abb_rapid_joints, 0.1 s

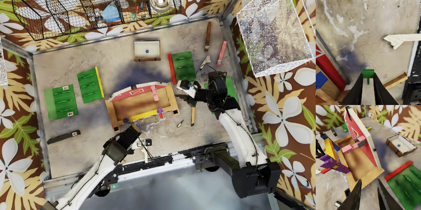R joints -3 85 53 -25 -49 -43, 342 -188 155, 38 74 -56, 85 -51 -10, 31. L joints -52 90 54 -51 2 49, 163 90 54, 1 -7 -100, -98 19 -2, 23. Camera 248 -70 867, 8 -2 -100, -21 -98 0
T_ROB_R: MoveAbsJ [-3.1,84.7,53.2,-25.4,-49.0,-43.2], vmax, fine, tool0;
T_ROB_R: g_MoveTo 31.3;
T_ROB_L: MoveAbsJ [-51.6,90.2,54.2,-50.7,1.9,49.0], vmax, fine, tool0;
T_ROB_L: g_MoveTo 22.9;

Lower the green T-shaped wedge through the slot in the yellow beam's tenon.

T_ROB_L: MoveAbsJ [-45.8,78.7,48.2,-49.9,9.5,46.0], vmax, fine, tool0;
T_ROB_L: g_MoveTo 0.0;
